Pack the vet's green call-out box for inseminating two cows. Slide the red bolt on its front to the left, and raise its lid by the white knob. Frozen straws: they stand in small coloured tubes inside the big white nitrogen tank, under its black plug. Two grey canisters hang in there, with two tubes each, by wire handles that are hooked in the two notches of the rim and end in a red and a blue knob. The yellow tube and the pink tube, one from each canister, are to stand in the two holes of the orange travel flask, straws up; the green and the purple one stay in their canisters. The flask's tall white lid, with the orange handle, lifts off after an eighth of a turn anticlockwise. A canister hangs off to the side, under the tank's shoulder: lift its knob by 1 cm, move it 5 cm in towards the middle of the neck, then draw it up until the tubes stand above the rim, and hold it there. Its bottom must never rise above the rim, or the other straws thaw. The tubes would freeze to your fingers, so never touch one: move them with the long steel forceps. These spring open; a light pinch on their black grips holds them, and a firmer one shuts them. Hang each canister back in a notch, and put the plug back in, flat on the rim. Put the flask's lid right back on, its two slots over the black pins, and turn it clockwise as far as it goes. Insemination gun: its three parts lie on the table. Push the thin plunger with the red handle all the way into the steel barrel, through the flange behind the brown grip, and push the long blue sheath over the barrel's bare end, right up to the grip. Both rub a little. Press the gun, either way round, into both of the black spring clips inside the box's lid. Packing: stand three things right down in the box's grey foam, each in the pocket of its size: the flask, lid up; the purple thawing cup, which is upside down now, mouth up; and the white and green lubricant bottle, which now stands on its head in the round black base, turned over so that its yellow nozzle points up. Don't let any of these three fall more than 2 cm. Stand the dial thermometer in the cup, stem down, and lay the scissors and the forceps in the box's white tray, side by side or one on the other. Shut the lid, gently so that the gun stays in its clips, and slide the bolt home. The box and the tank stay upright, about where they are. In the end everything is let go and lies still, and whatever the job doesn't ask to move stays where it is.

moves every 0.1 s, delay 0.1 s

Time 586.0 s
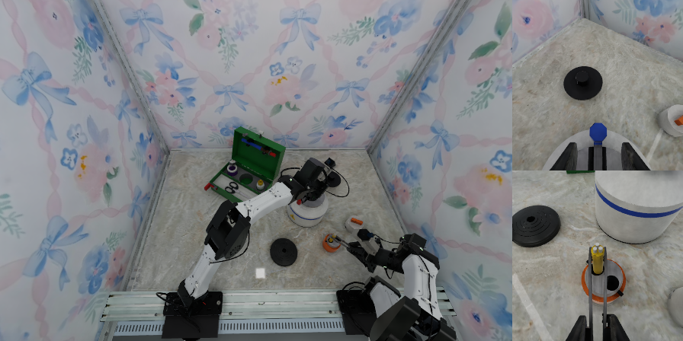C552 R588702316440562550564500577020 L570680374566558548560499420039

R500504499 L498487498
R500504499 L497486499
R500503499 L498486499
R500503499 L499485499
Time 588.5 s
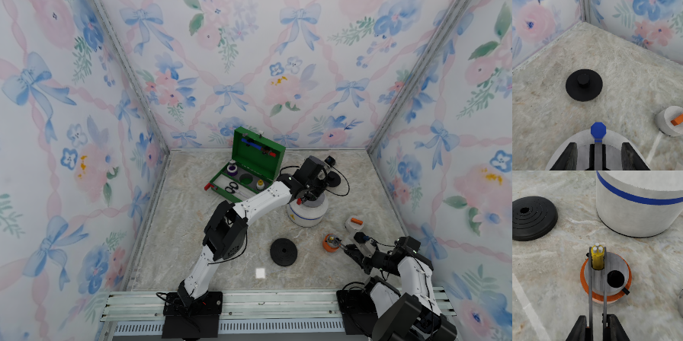C552 R588708316440562551564499577020 L569676373566557549560499420039

L500502500
L500502500
L500502500
L500502500
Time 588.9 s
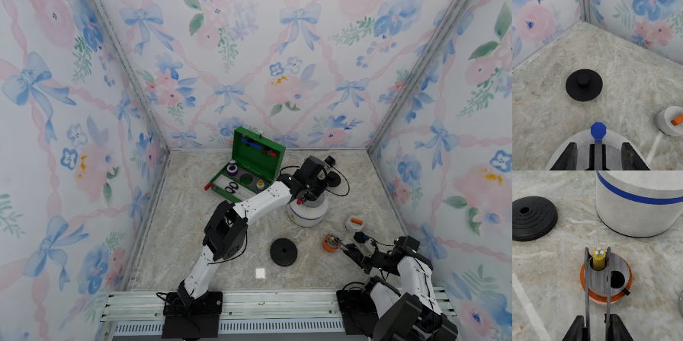C552 R588708316440562550564500577024 L569676373566557549560499420039

L500502500
L500502500
L500502500
L500502500
L500502500
L500502500
L500502500
L500502500
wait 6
R499498498499500501500 L493496495501500498500
R497496496498500502500 L486491489502500497500
R495490494497500503500 L464488473502501498500
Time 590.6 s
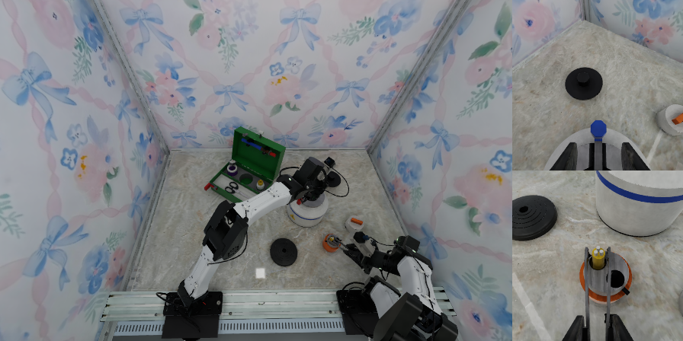C552 R587708316440562550564501577024 L567682372564560547560499420039

R495483493496500503500 L449471462503501497500
R498472497499500501500 L438458455505500495500
R501464501 L436454456505500493500
R502467503502500498500 L444461462505500493500
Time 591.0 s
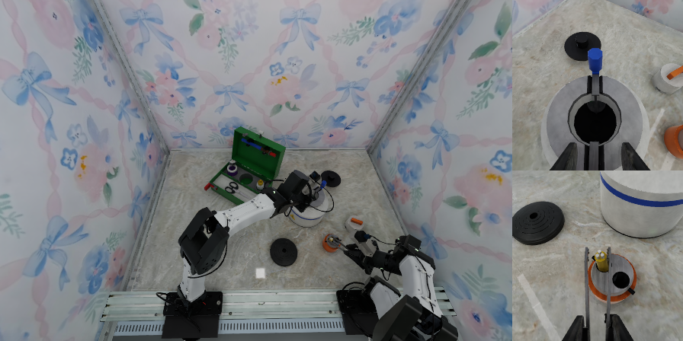C552 R587703315439563548564503577024 L548680356563562547560500420039

R502473503502500498500 L452472468504500494500
R500484500 L475487483504501495500
R500490499 L492498494503501496500
R500493499 L505506503501501497500
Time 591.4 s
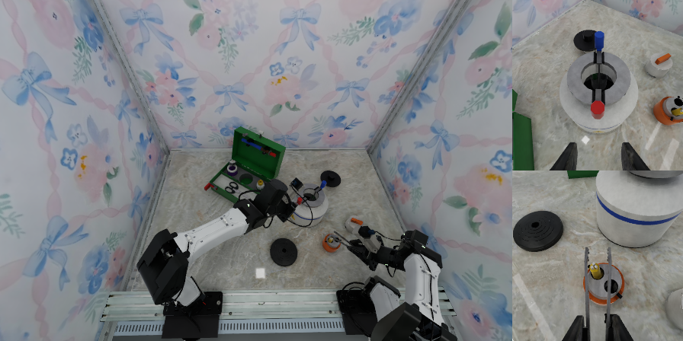C552 R587698316439563549564502577024 L536676349564559549560501420039

R501494500 L509510506500501499500
R501493501 L508508505
R502493501 L505504503
R501494501 L503496501
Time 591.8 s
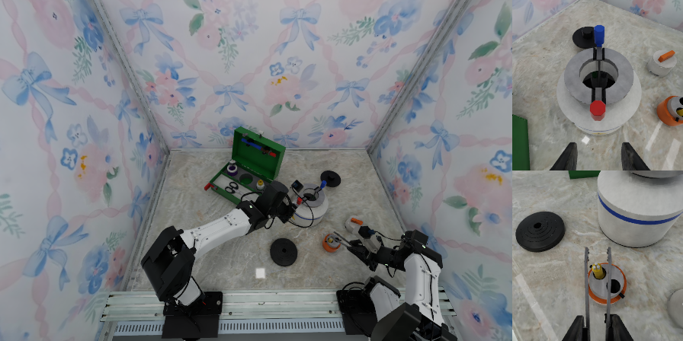C552 R587697316440563549564502577024 L537680350564560549560501420039

R501497500 L503493501501501497500
L502494501
L502495500
L501496500
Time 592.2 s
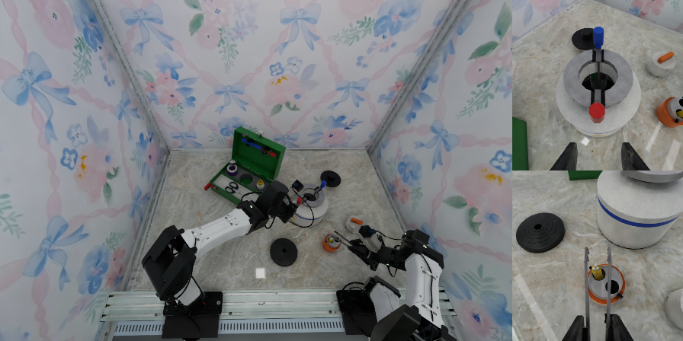C552 R587696316440563549564502577024 L538679350565558549560500420039

L500497500
L500498500
L500498500
hold
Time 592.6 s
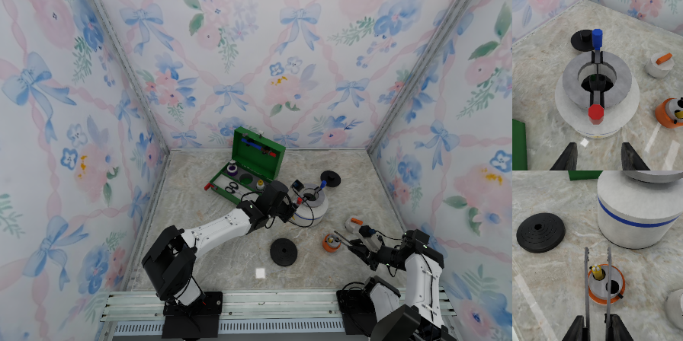C552 R587696316440563549564501577024 L538679350566558548559500420039

hold
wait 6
L504500504501500499500
L509501507502501498500
L516509512
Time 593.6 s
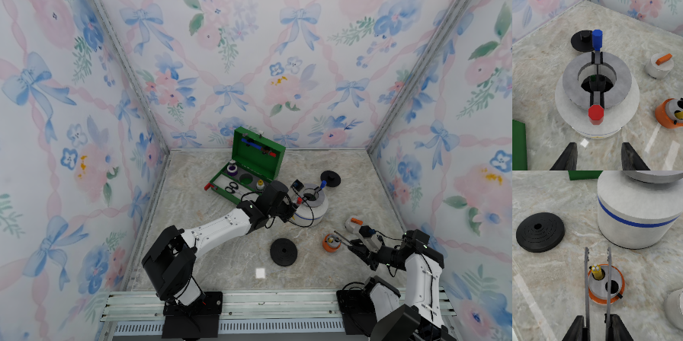C552 R587696316440563549564501577024 L539679351567556549559500419039

L521519517
L522526518499501501500
L520524517
L514514513499501500500
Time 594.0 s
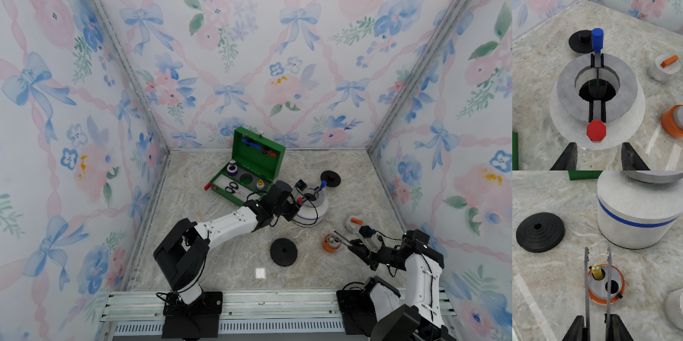C552 R587696316440563549564501577024 L543686354566558548559499419039

L510506510
L507501507
L506502505
L505504503
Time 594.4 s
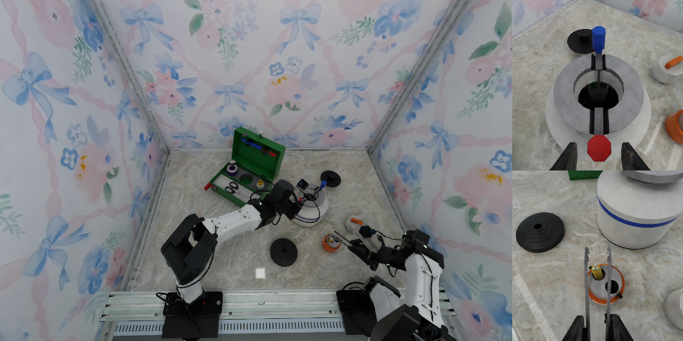C552 R587696316440563549564501577024 L545686356567557548559499419039

L504505503
L504506503
L504506503
L503505502
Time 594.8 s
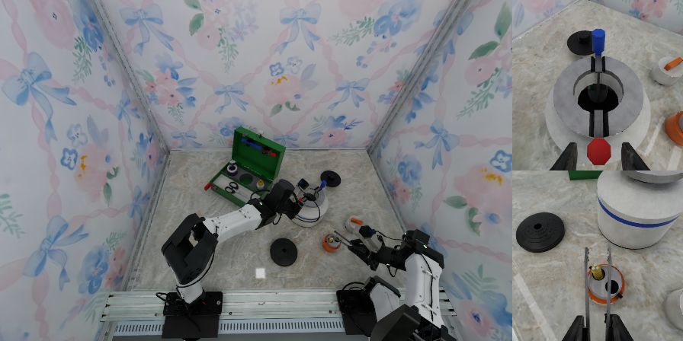C552 R587696316440563549564501577024 L546687356567557547559499419039

L502502501
hold
hold
hold
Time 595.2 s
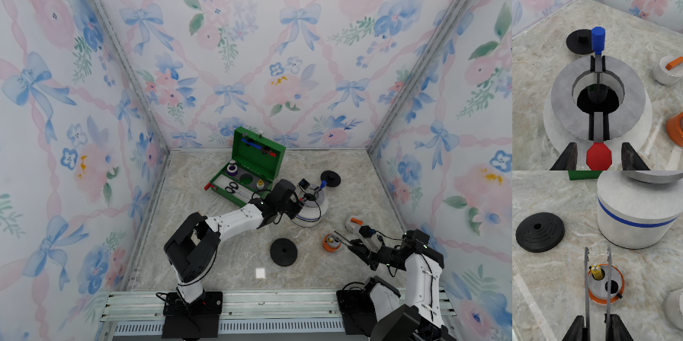C552 R587696316440563549564501577024 L546687357567557547558499419039

hold
hold
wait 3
L500501500500500501470
L500500500500500500470
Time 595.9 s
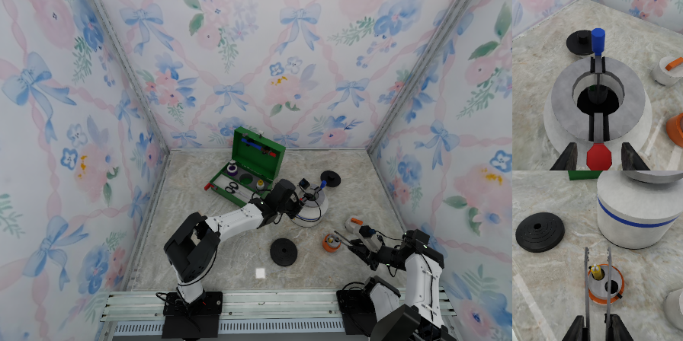C552 R588696316440563549564501577024 L546687357567557547558499419025

L499501500500500500484
L499501500500500501493
L498500499499500501493
L498499498499500502492
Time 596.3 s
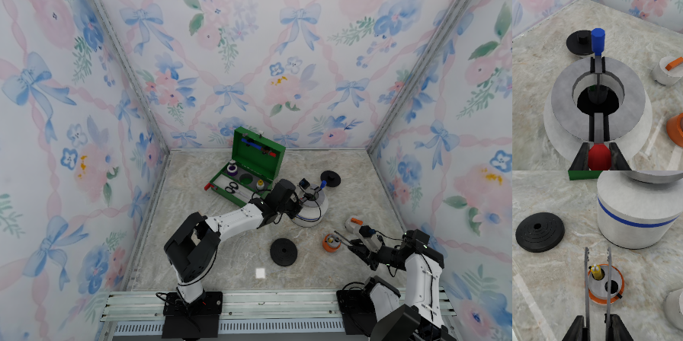C552 R588696316440563549564501577024 L546687357567557547558499419017

L499494498
L500489498500500501490
L500488498
L500489499
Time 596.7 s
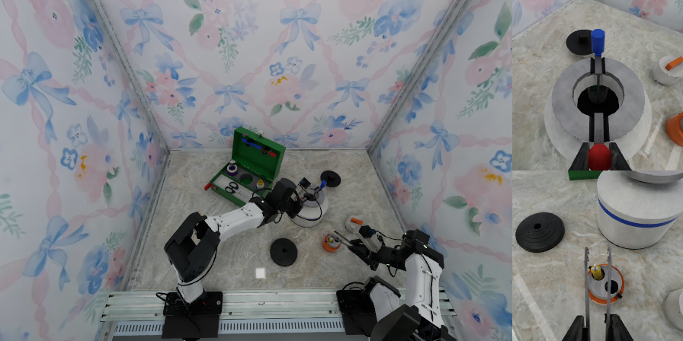C552 R588696316440563549564501577024 L546686357566559547558499419017

L499490499
L499491499
L499492499
L499492499
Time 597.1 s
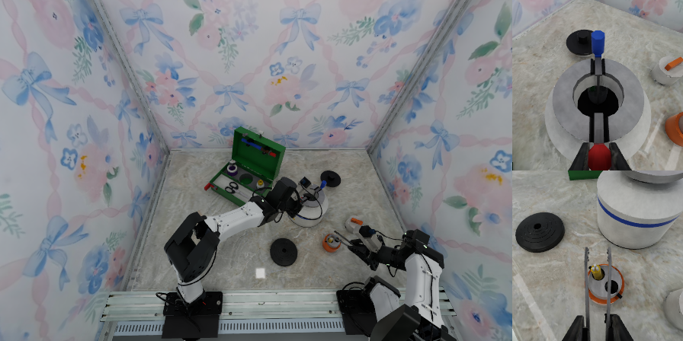C552 R588696316440563549564501577024 L546686357566559547558499419017

L499492499
L498492500
L498493500
L498493499
L499493499
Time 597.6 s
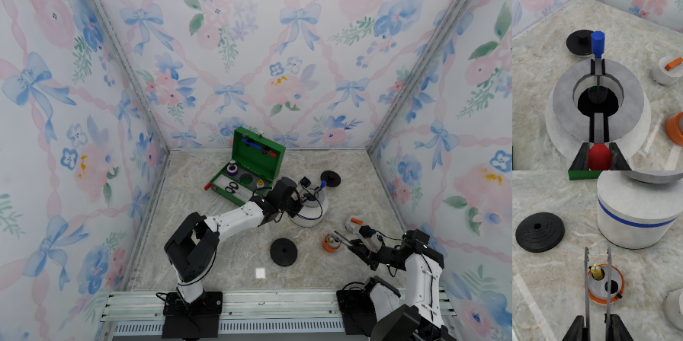C552 R588696316440563549564501577024 L546686357566559547558499419017

L499494499
L499494499
L499495499
L499498499
hold
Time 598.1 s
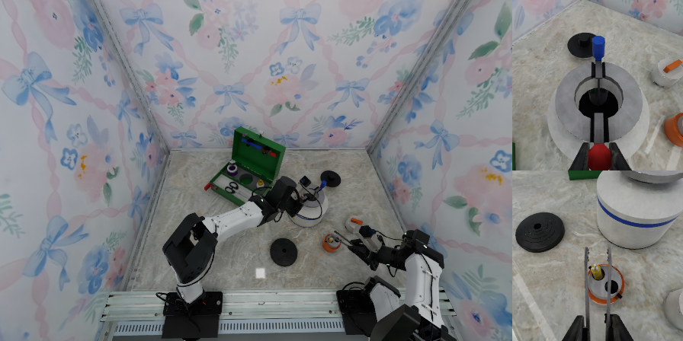C552 R588696316440563549564501577024 L546684357566558547558499419017

L500502500
L500502500
L500502500
L500502500
L500502500
L500502500
L500502500
L500502500
L503502502
L505502504
L512502509
L519503513
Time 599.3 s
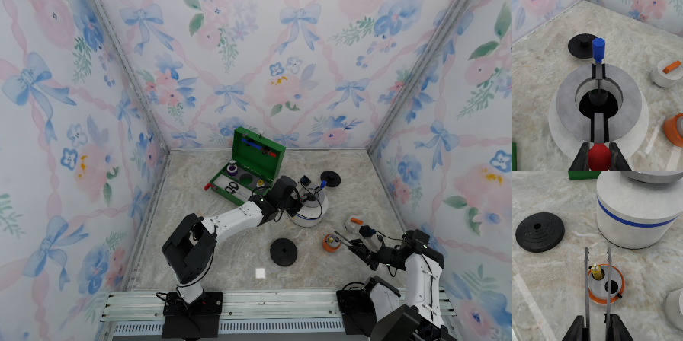C552 R588696316440563549564501577024 L547683358566559547559499419017

L525506517
L528507518
L525507516
L522506514501500498490
